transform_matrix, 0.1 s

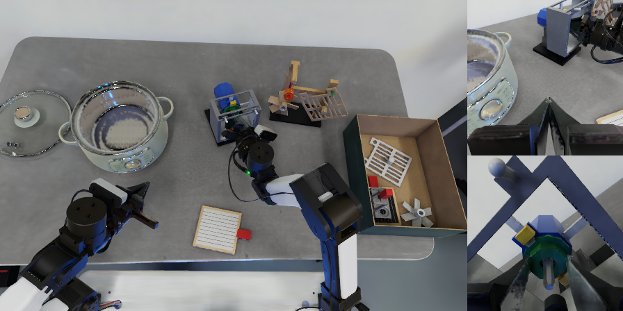R 493 -51 104, 94 35 -3, 22 -64 -73, 36. L 251 156 175, 78 -43 -45, -49 -87 0, 0. Camera 15 -4 852, 42 -6 -90, -1 -100 6
right matrix: 0.276 0.218 0.936 0.493 -0.680 -0.644 0.351 -0.051 0.679 -0.733 -0.030 0.104; gripper: 0.036
left matrix: 0.396 -0.487 0.779 0.251 -0.224 -0.873 -0.433 0.156 0.891 -0.003 -0.454 0.175; gripper: 0.000

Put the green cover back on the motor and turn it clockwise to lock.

right matrix: 0.272 0.214 0.938 0.493 -0.682 -0.645 0.345 -0.051 0.679 -0.733 -0.030 0.104; gripper: 0.050
left matrix: 0.395 -0.488 0.779 0.251 -0.226 -0.873 -0.432 0.156 0.891 -0.005 -0.455 0.175
